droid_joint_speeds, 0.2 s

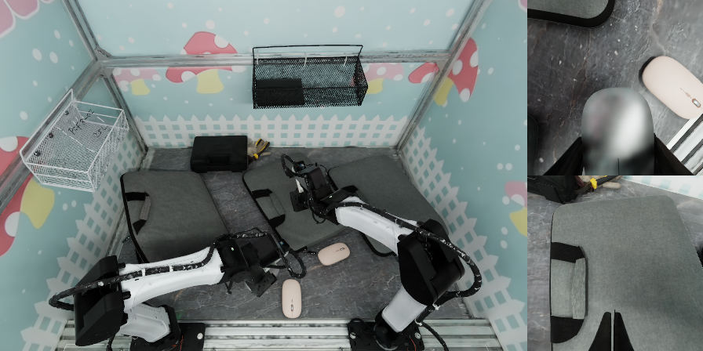R joints 33 97 66 -16 9 10, 401 -82 129, 65 23 -72, 33 -95 0, 0. L joints -65 80 54 -45 -4 -10, 142 42 90, 20 -26 -95, -80 -60 0, 58. Camera -124 36 886, 63 0 -78, 0 -100 0

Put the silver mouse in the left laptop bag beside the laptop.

[0.00, 0.00, 0.00, 0.00, 0.00, 0.00, 1.00, 0.14, -0.21, -0.07, -0.15, 0.05, -0.07, 0.44]
